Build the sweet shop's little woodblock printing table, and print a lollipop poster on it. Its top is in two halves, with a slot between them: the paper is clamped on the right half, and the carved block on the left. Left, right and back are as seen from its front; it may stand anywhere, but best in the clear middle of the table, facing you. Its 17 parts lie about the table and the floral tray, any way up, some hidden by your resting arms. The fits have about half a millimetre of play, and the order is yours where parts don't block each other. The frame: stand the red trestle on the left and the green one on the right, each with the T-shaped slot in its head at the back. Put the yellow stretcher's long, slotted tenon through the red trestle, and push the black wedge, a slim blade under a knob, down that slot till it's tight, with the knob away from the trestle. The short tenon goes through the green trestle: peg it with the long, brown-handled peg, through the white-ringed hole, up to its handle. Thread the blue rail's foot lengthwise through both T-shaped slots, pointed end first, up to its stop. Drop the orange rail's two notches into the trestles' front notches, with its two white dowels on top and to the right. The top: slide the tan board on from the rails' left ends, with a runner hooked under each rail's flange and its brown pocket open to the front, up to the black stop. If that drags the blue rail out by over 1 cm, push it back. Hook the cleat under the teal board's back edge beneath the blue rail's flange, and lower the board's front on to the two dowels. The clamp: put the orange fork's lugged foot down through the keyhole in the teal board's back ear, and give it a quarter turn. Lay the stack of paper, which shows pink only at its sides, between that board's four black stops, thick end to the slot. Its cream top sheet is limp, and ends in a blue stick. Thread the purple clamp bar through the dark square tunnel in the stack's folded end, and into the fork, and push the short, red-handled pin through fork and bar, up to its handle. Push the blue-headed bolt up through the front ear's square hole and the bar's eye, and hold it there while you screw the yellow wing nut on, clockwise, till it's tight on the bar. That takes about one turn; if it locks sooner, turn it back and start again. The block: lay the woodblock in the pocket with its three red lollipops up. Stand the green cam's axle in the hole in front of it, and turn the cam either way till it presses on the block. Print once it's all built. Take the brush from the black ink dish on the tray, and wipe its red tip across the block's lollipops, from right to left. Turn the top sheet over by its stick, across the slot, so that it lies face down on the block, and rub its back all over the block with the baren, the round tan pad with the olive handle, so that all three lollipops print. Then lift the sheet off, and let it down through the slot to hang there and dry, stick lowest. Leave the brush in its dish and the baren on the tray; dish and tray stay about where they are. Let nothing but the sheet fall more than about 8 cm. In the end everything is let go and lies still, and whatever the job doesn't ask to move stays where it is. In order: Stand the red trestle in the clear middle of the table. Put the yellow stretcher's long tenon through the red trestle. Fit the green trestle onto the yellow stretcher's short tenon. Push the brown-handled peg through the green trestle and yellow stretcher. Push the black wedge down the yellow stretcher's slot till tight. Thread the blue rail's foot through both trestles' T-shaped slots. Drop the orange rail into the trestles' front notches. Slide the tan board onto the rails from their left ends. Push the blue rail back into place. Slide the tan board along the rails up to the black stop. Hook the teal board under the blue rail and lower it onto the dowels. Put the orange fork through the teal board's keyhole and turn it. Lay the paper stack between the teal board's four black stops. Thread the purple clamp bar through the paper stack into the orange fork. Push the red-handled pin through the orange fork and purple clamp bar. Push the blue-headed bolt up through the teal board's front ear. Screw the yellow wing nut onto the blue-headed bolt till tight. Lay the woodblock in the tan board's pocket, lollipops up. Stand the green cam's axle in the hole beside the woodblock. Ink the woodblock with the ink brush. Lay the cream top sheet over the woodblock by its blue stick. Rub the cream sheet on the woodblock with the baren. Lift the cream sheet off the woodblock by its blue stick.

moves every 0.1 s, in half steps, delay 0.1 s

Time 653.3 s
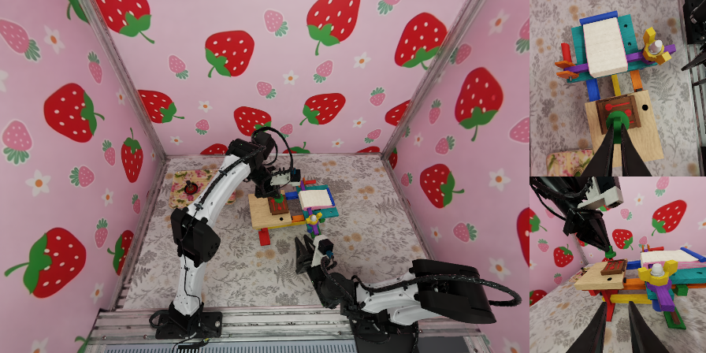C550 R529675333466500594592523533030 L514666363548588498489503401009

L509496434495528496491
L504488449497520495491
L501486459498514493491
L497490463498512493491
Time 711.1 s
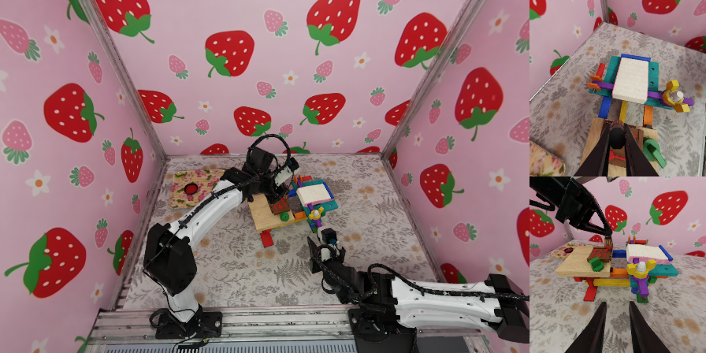C550 R539672332471526592595499530032 L521663371564569534546501411017

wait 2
L500508503
L500518500498500499490
L500518500
L497524500
L497522500497500500490
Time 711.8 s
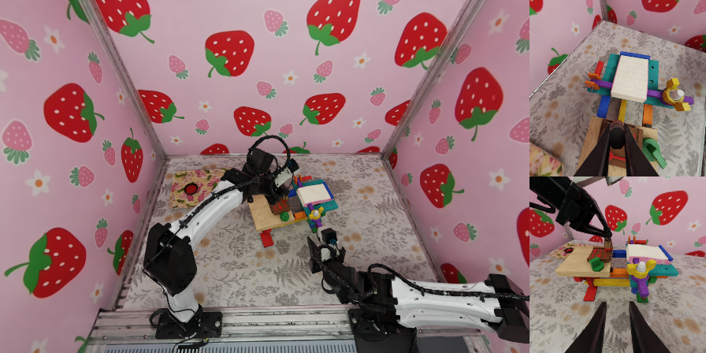C550 R539672332471526592595499530032 L521665370564570533546500411017

L497516503
L497514503
L496520502499498502490
L496526502
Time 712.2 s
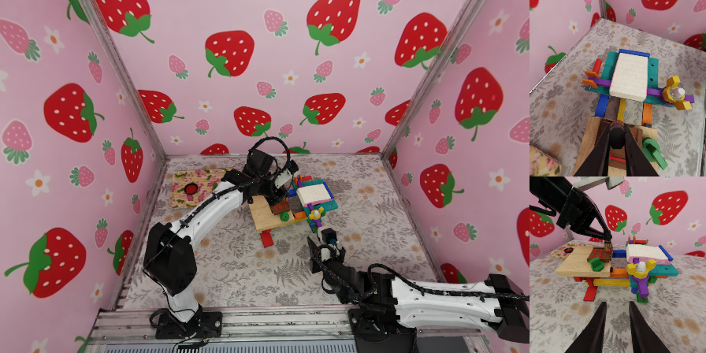C550 R539672332471526592595499530032 L521666370564570532546499411017

L493528502497498503490
L493526502496496505490
L492526501496498505490
L492528501496498505490
